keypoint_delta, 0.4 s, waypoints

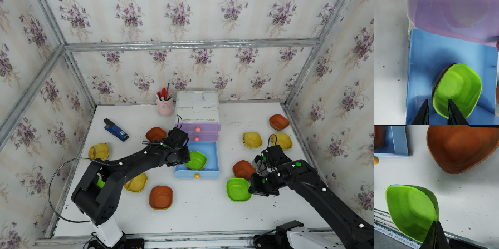R 250 773 309, -35 93 11, 94 35 -2, 2. L -16 797 465, 30 87 40, 93 -36 9, 26. Camera 877, 0 77 64, 100 0 0

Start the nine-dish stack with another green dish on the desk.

R488510496507502506499499507 L501517497501501496492503495
